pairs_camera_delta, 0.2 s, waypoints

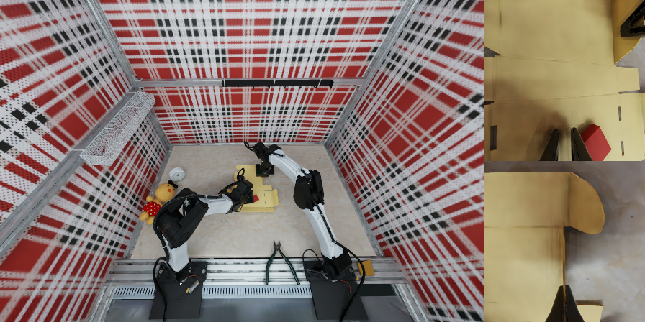R 126 92 914, -1 55 83, 100 1 0, 2. L 39 193 851, 37 9 92, 91 -21 -35, 15. Camera 799, -1 -64 -77

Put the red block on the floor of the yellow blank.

R: position x=-3 y=-9 z=-21 rotation rx=+8.0 ry=-0.4 rz=-0.5 grip=-2 | L: position x=-17 y=+23 z=+11 rotation rx=-3.5 ry=-3.3 rz=+1.6 grip=-1
